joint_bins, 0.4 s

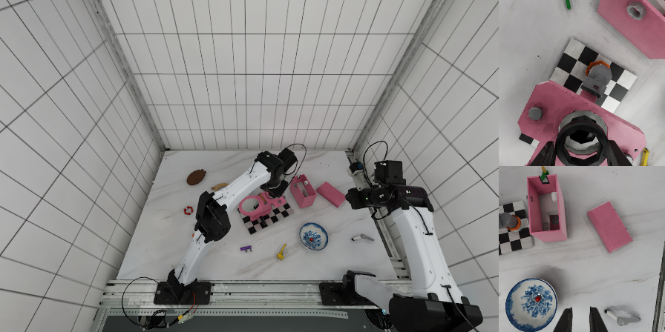R joints -6 65 74 -67 -10 -15, 268 -305 249, 52 12 -85, 20 -98 -1, 16. L joints -46 131 134 -79 -4 -13, 351 -43 157, 21 -13 -97, -54 -84 0, 43. Camera -119 57 882, 64 1 -76, 0 -100 0

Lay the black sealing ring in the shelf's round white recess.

128 128 128 128 128 128 42 128 127 125 130 128 128 0
